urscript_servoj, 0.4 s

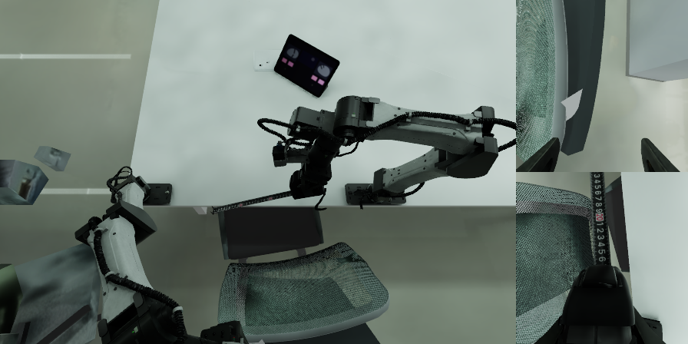R joints 78 81 77 -77 -26 0, -15 -126 207, -40 23 -89, 89 -13 -43, 43. L joints -141 134 161 -78 -11 -57, -403 32 295, -36 -53 -77, -90 -3 44, 76. Camera -205 2 856, 32 0 -95, 0 -100 0
servoj([1.3560, 1.4214, 1.3445, -1.3361, -0.4546, 0.0080]) # right
rq_move(138) # right
servoj([-2.4572, 2.3363, 2.8025, -1.3573, -0.1865, -0.9865]) # left
rq_move(50) # left

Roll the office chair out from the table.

servoj([1.2974, 1.5435, 1.4183, -1.5110, -0.6420, 0.1174]) # right
rq_move(255) # right
servoj([-2.4384, 2.1747, 2.6689, -1.4400, -0.3828, -0.8008]) # left
